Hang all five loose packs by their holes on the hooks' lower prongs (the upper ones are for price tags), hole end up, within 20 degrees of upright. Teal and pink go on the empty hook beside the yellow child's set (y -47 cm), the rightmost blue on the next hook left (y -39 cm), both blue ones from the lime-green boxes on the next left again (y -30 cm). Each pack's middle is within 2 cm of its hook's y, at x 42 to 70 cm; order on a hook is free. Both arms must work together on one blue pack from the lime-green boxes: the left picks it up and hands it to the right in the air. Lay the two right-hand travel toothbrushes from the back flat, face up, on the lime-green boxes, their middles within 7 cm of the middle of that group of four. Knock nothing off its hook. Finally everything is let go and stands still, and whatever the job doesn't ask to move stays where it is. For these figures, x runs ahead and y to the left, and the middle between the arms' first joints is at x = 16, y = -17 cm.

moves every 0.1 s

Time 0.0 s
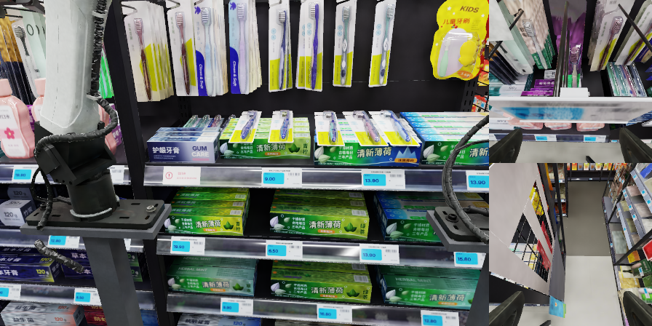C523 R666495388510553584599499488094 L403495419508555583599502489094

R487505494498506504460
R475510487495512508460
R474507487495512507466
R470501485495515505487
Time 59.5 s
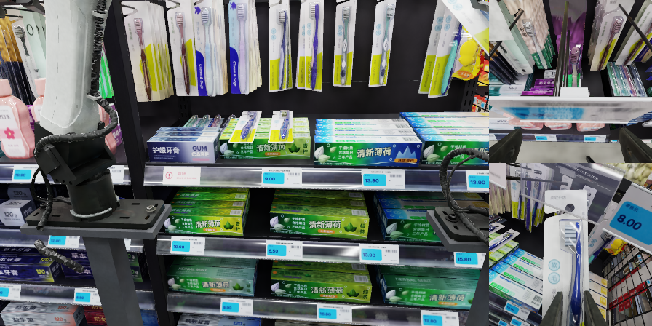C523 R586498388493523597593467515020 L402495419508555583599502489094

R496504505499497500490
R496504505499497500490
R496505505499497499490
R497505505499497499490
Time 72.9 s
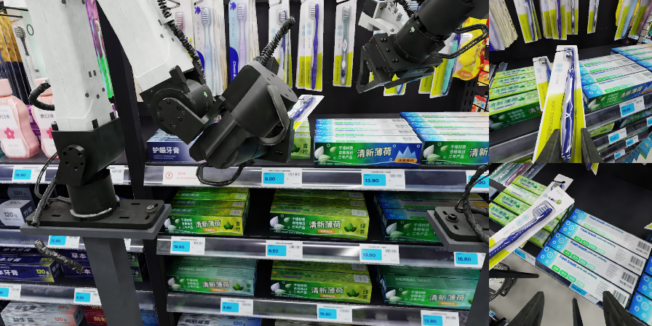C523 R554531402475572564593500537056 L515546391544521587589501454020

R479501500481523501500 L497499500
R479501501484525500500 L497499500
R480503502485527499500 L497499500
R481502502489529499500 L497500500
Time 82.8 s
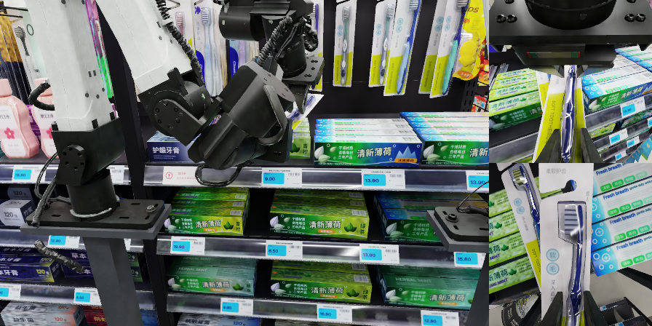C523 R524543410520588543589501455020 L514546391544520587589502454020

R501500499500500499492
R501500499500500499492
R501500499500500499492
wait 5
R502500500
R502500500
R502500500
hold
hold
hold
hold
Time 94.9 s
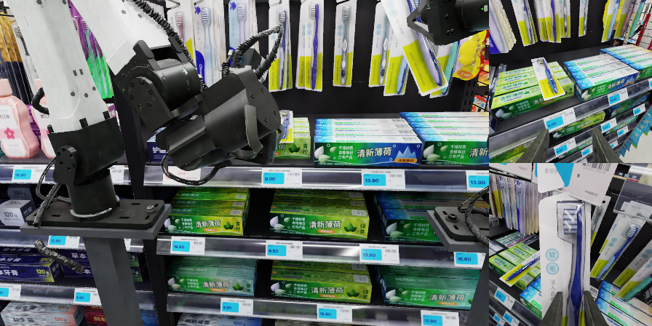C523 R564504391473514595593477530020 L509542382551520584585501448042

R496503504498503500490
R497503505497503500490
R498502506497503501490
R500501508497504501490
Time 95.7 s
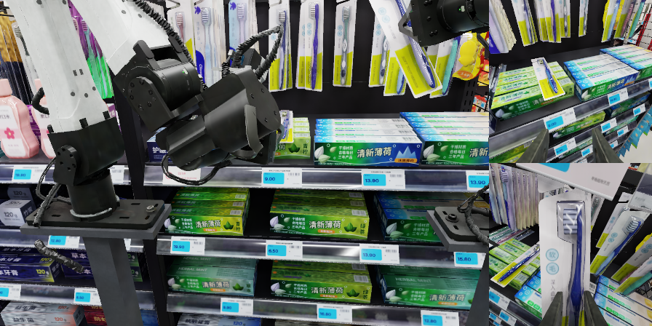C523 R563506394480519596594476524020 L509542382551520584585501448042

R501498500
hold
R501498499
R501498499
hold
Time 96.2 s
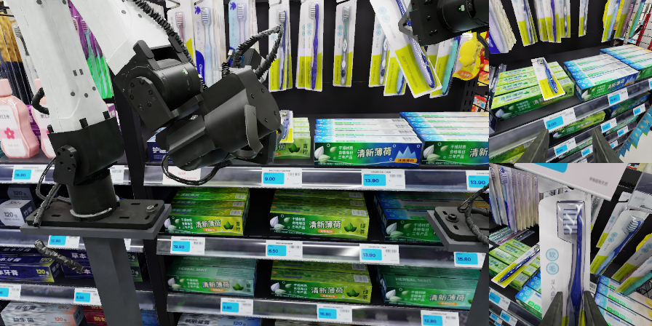C523 R563506395480519596594477524020 L509542382551520584585501448042

R501499500
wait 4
R500501507502501502490
R499504515502501503490
R497507521502503504490
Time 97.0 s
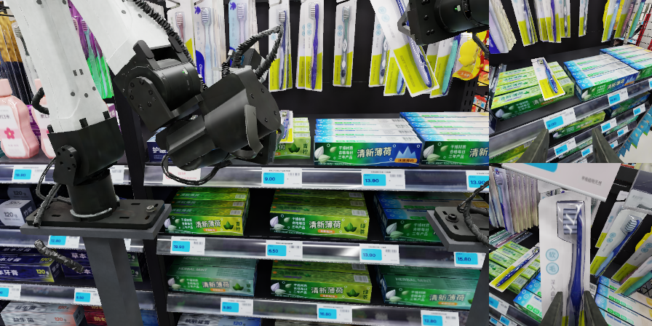C523 R564506397482519596595479522020 L509542382551520584585501448042

R493507523503503505490
R490503523503505506490
R489504524503507506490
R489504524502508507490
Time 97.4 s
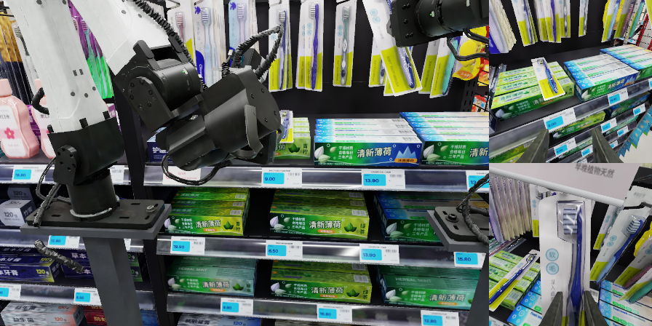C523 R562507405488517598598483514020 L509542382551520584585501448042

R490506524502508507490
R495505516502506506490
R498504508502503505490
R499504501501501503523
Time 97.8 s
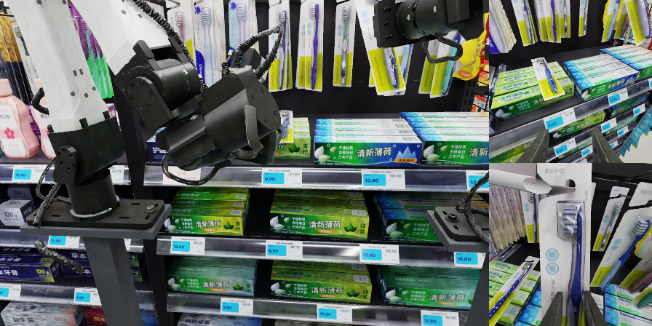C523 R560507410494516599599487508023 L509542382551520584585501448042

R500504500501500502523
R500504500501500502516
R501506500
R501508499
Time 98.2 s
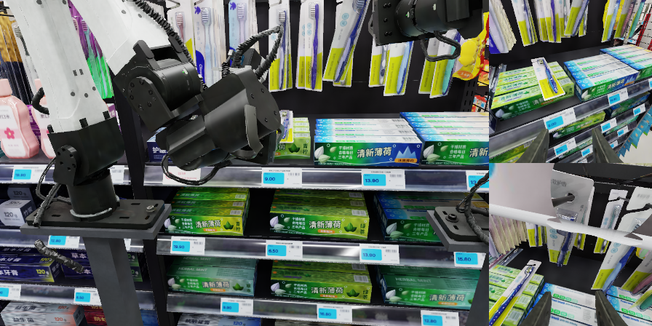C523 R560506410493514599599490508042 L509542382551520584585501448042

R501509499
R502510491
R502511483
R511522479495497496500 L503502515496494502500
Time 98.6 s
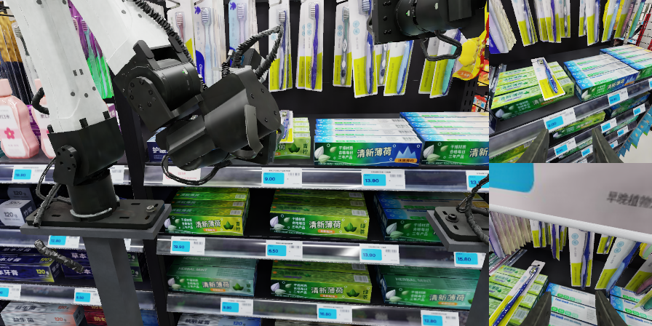C523 R558505407490513599599493511042 L509542382551520584586501448042

R524534479492495493500 L506504530493489505500
R527538485491497491500 L506505530492489505500
R525547487486496489500 L507508532490490507500
R522553488482494488500 L507511533488491509500
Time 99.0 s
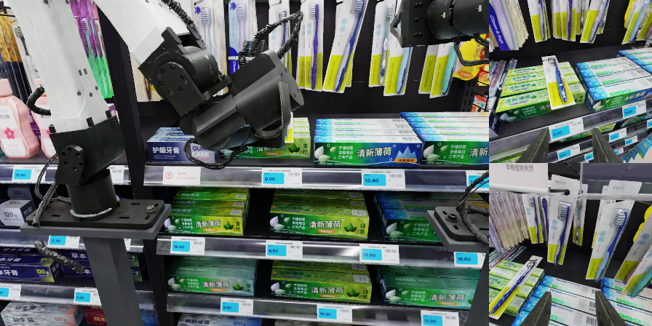C523 R567508403489515598599494512042 L511542392537526589592499462042

R520553488481494488500 L507511532488492509500
R519552486480495491500 L508511532487493509500
R515553485478495492500 L509513532486494509500
R515550484478496494500 L509513533485494509500
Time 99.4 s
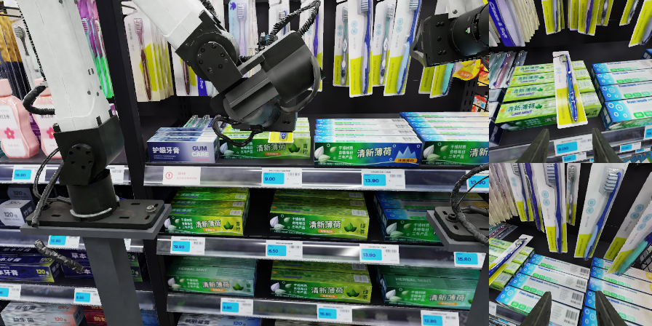C523 R576517400491529595599491512042 L513543405524537590597500475042

R516545483479498497500 L510512535484495507500
R513542482480498499500 L510512535484497507500
R513538481481499500500 L510512537483497506500
R512534480482500501500 L511513536483499505500
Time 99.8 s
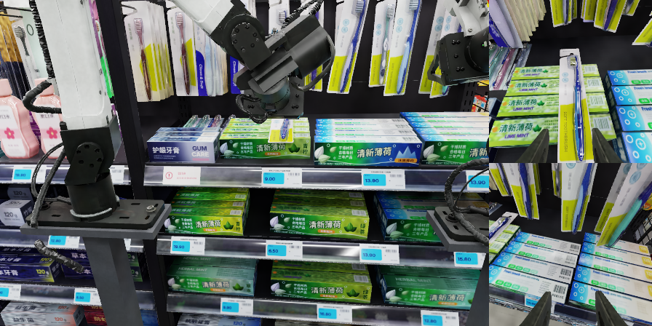C523 R583527397497545589600493507042 L515544418513550586599501485042

R509530481484499502500 L512512532484500504500
R505525482486498502500 L511511526485502503500
R503520484489498501500 L510511520487503502500
R499515487491496500500 L508509514489503502500
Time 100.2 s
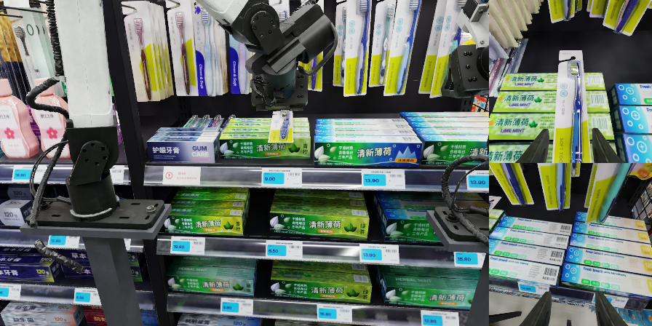C523 R587533394500555584600497502042 L518545428509559580599501488042

R500514487492497501500 L506508506492503502500
R503513488492499501500 L505507501494504501500
R502513488493499501500 L503506498496504501500
R500512489493498500500 L502505499497503501500
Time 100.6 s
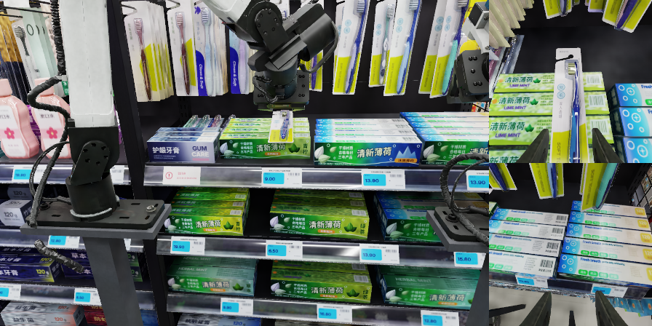C523 R589536392502559580600499498042 L519546429510562578599501487042

R500511489494498500500 L502504500497502500500
R501511489494499500500 L502504500497502500500
R502511490494499500500 L502504500497502500500
R500509491495498500500 L501504500497502500500
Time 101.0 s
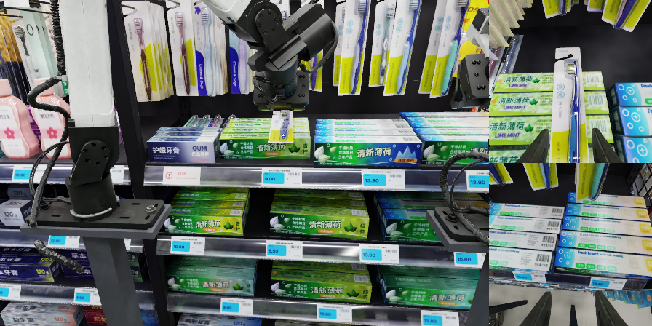C523 R591538390504563578600500494042 L519546429510562578599501486042

R498507492496497500500 L501504500
R495506494497495500500 L501504500
R495505494497495499500 L501504500
R496504495497496499500 L501503500
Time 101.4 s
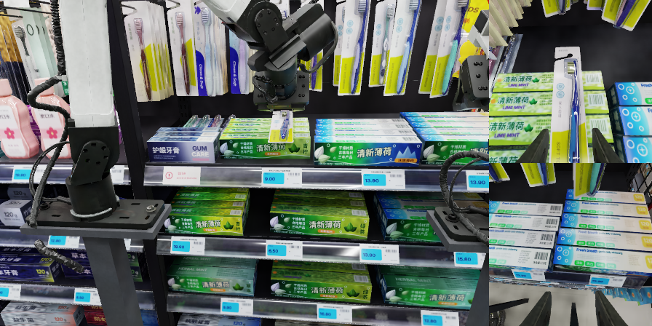C523 R591538390504564577600501494042 L519547429510563577599501486042

R496504495498496499500 L501503500
R497504495498496499500 L501502499
R497504495498496499500 L501502499
R497504495498496499500
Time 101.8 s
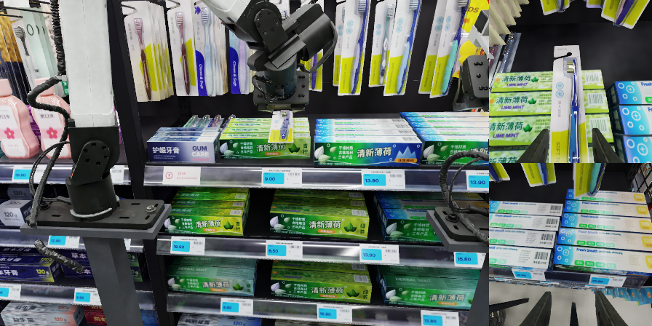C523 R591538390503564577600501495042 L519547429511564576599501485042

R496504495498496499500
R496504495498496499500
R496504495498496499500
R497504495498497499500
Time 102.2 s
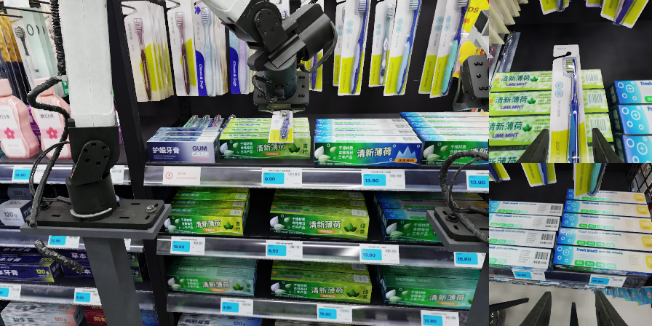C523 R591538390503564577600501495042 L519547429511564576599501485042

R497504495498497499500
R497504495498497499500 L501506504496499501500
R497504495498497499500 L501511508492498501500
R497504495498497499500 L502514512489497502500
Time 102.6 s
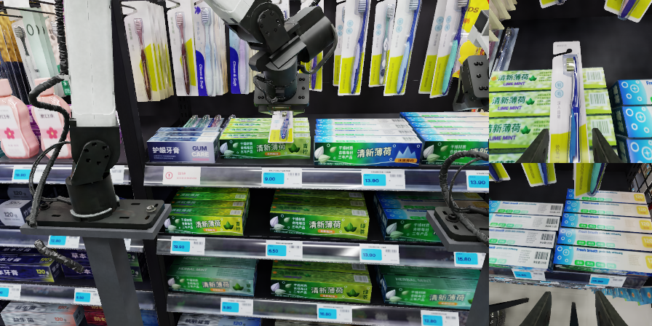C523 R591538390503564577600501495042 L519549431509567573599502486042

R497504495498497499500 L503515511488497501500
R497504495498497499500 L503515511486498501500
R497504496498497499500 L503517511484499501500
R498503497499498499500 L502516509485499501500
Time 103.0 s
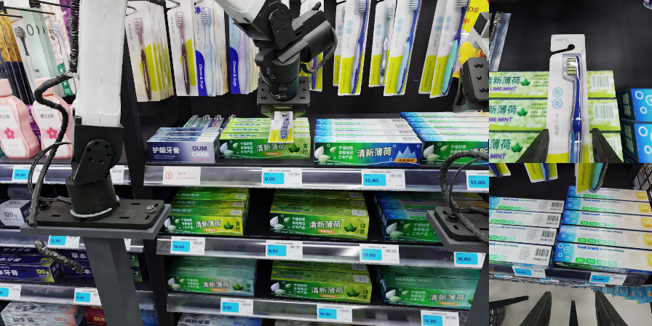C523 R591539389503565576600501496042 L520554436506576564599502489042

R498501499 L502516505486500501500
R499501499 L501512498490501501500
L501507496494501500500
R502501499 L501503496497501500492
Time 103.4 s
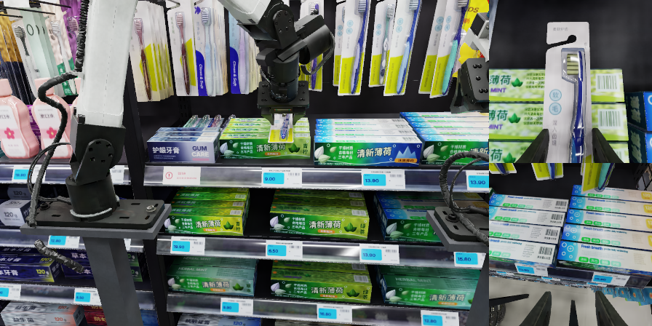C523 R590539388501565576600501499042 L520557437505582557599501489040

R502501500 L502501498498501500492
R502501500 L501500498499500500484
R502501500 L501500499499500500484
R502501500 L501500499499500500484
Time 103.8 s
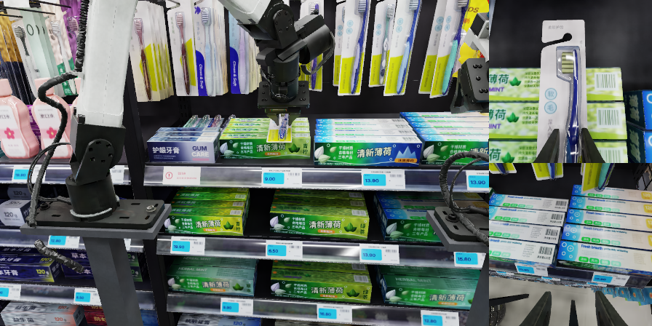C523 R590539388501565576600501499042 L520557437506582557599501489021

R502501500 L501500499499500500486
R502501500 L501500499499500500487
R502501500 L501500499499500500492
R502501500 L501500500499500500492
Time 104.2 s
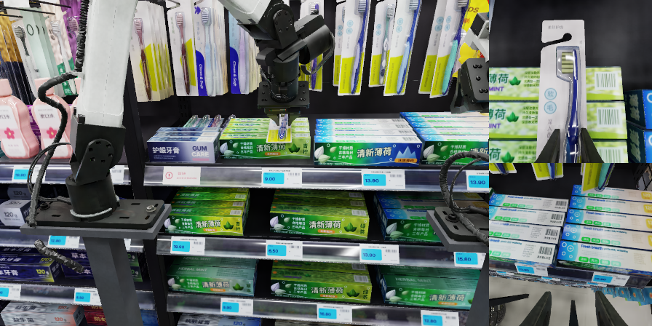C523 R590539388501565576600501499042 L520557437506582556599501489020

R502501500 L501493496503500500492
R502501500 L500486492506500499490
R502501500 L498478485514500498490
R502501500 L496470479522499498490
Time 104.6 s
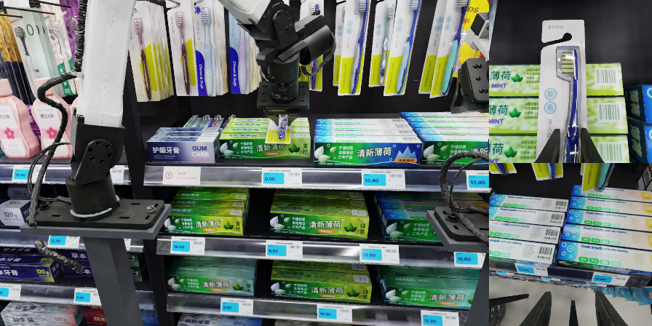C523 R590539388501565576600501499042 L519556434505581559599504487020

R502501500 L503458468524503496490
L513448465524506493490
L520444463524507490490
L520446460524508488490
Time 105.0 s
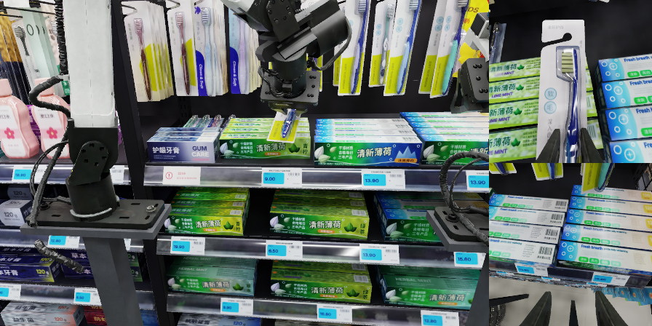C523 R590539388501565576600501499042 L524546420514569571597506475020

L517454462523506488490
L514460466521505488490
L512464474519503487490
L512463474518502486490
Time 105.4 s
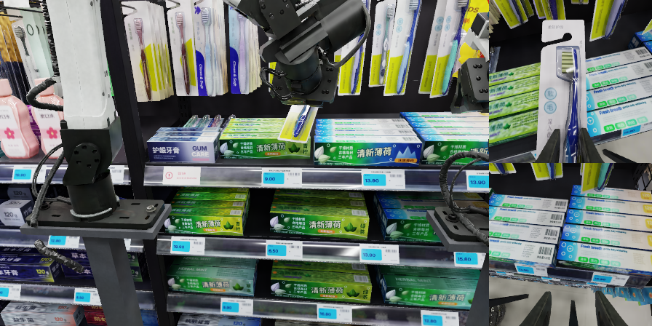C523 R590539388501565576600501498042 L530538408526556579593506465020

L512462472518503485490
L513461471517503485490
L514456466518505485490
L516451462519506485490
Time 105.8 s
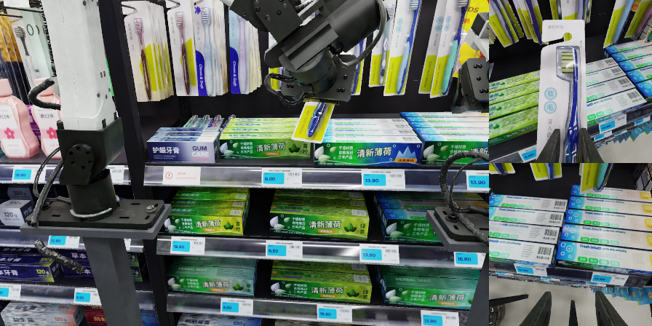C523 R590539388501565576600500498042 L536531397537543582590505457020

L516443459522505486490
L514437460524503488490
L507432469525498491490
L504427476525493493490
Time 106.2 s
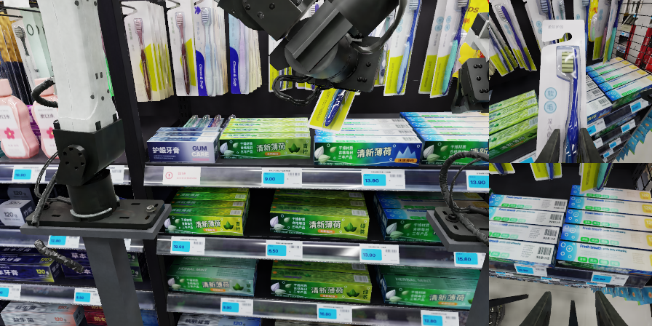C523 R590539388501565576600500498042 L542518384547523585586511450020

L500443487519492494490
L497463495512492495490
L495482499506494496490
L496488498503495495490
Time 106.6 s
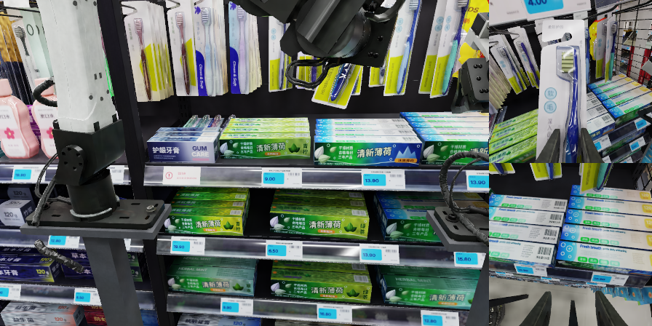C523 R590539388501565576600500498042 L542509382543513589588517455020

L498489498502497494490
L498489497502497494490
L498490497501498494490
L498492497501497494490
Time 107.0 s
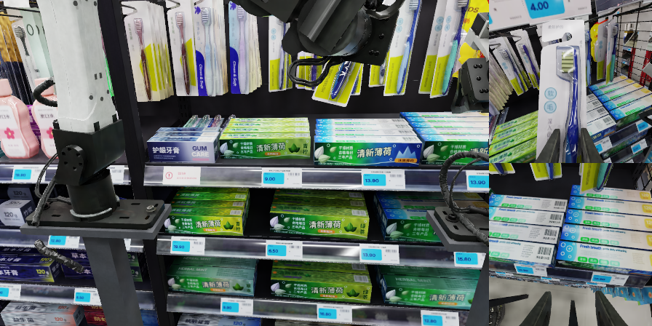C523 R590539388501565576600500498042 L542509382543512590588517456020

L498492497501498495490
L498492497501498495490
L498492497500498494490
L498492497500498494490
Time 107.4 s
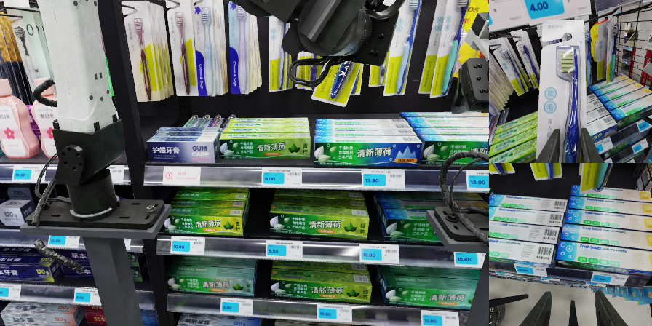C523 R590539388501565576600500498042 L542509382543511590588518456020

L498492497500498494490
L498492497500498494490
L498493497500498494490
L498492497500498494490
L498493497500498494490
L500491497501498493490
L502489496501498492490
L503485499501498492490
L504484503500498494490
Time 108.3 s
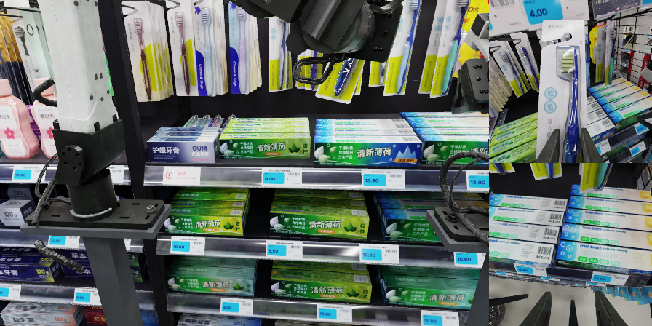C523 R590539388501565576600500498042 L543507382543510590588517456020

L504482507500498494490
L506481508499498494490
L506483510499498494490
L507485508499499494490
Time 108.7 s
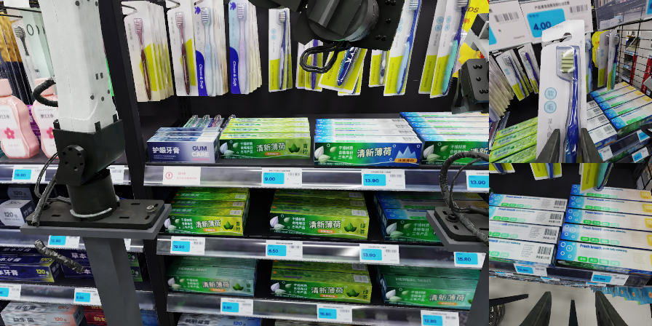C523 R590539388501565576600500498042 L544504385541509591589517458020

L507489505499500495490
L506491502498500495490
L505491500498500494490
L504492499498500494490
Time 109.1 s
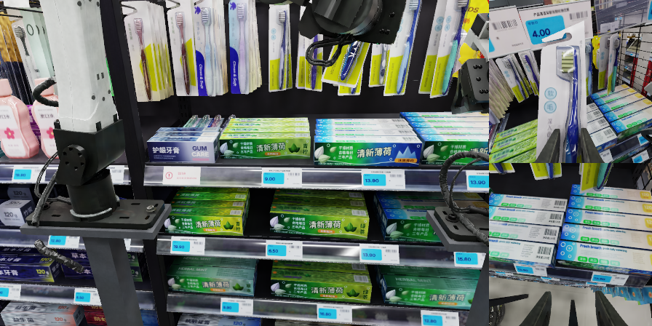C523 R590539388501565576600500498042 L545502386541509591589516458020

L502496500499500496490
L502496500499500496490
L502496500499500496490
L502496500499500496490
L502496500499500495490
L502496500499500495490
L502496500499500495490
L502496500498500495490
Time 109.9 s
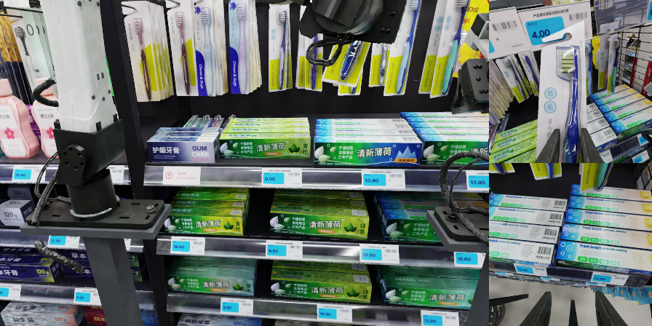C523 R590539388501565576600500498042 L545502386541509591589516458020

L502496500498500495490
L502496500498500495490
L499497500499500495490
L496497501499500495490
L495497501498500495490
L495497501498500495490
L495497501499500495490
L495497501499500496490
L495498501499500496490
L495497501498500495490
L495497501498500495490
L495497501499500495490
L495497501499500495490
L495497501499500495490
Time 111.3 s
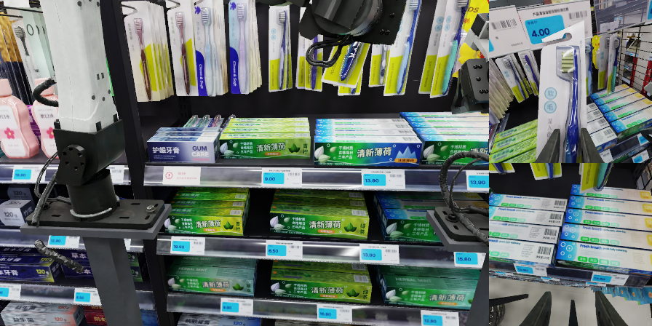C523 R590539388501565576600500498042 L545503386541509591589516458020

L496496501498500495490
L496495501498500495490
L496496501498500495490
L496495501498500495490
L494496503498499495490
L493497505498499495490
L493497508498499496490
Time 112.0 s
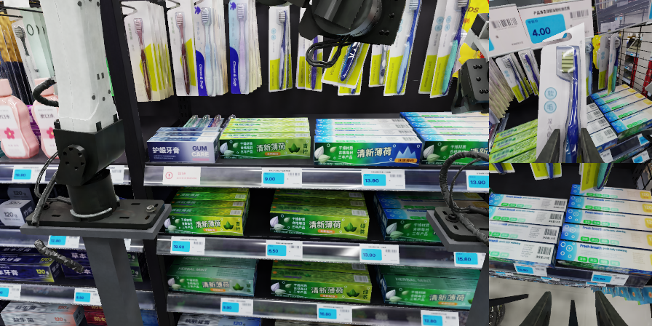C523 R590539388501565576600500498042 L545503386541509591589516458020

L493498509498499496490
L494498509498499496490
L495499508498499496490
L495499509498499496490
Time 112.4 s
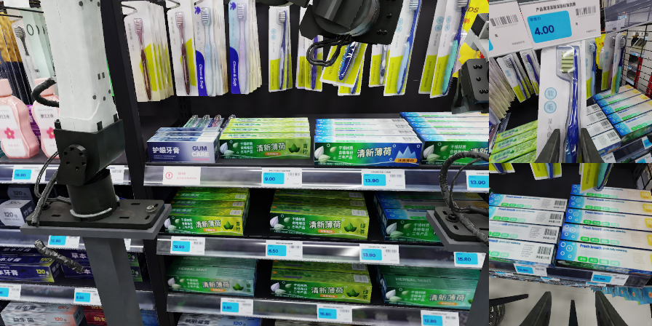C523 R590539388501565576600500498042 L545503389539510591590516460020

L496499510498500496490
L496499509498500496490
L497499508498500496490
L497499507498500496490
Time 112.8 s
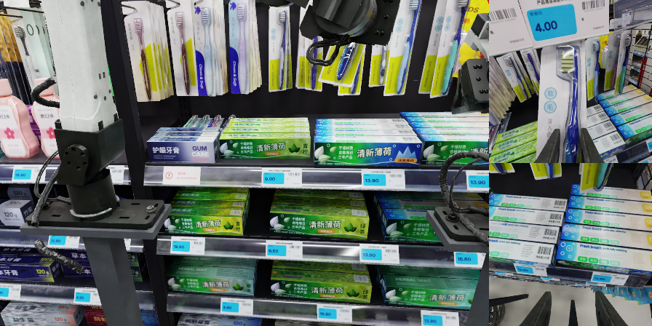C523 R590539388501565576600500498042 L545504392538511592590516460020

L498499507498500496490
L497498505498500496490
L497498502499500496490
L497497502499500496490
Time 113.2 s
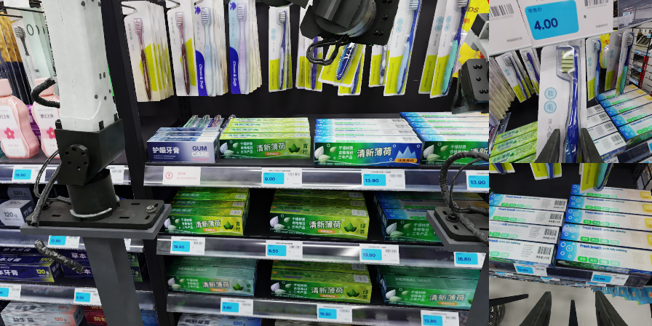C523 R590539388501565576600500498042 L545504393538511592590516460020

L497497502499500496490
L497497501499500495490
L497497501499500495490
L496497501499500495490
L496497501499500495490
L497497501499500495490
L497497501499500495490
L496497501499500495490
L496497501499500495490
L496497501499500495490
L501501508500499495490
L505504514500499494490
L508505520501498493490
L511505523502497492490
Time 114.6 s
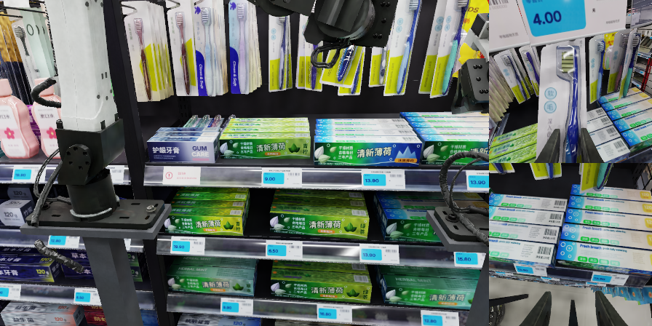C523 R590539388501565576600500498042 L546505398537510592591514462020

L511506523502496492490
L511504522502495492490
L511503522502495492490
L512501522502495492490
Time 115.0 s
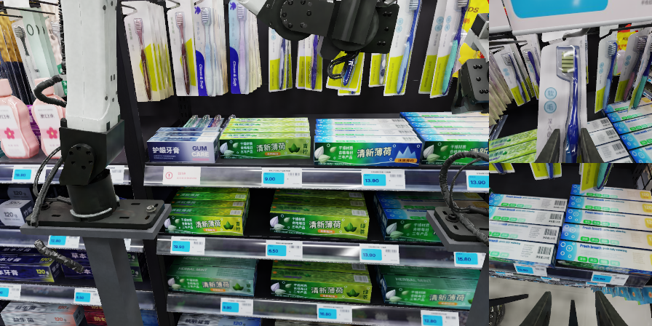C523 R590539388501565576600500498042 L549508405531506595594510468020

L510500516501497494490
L507498509501499496490
L504498502501500497522
L504497500500500497522
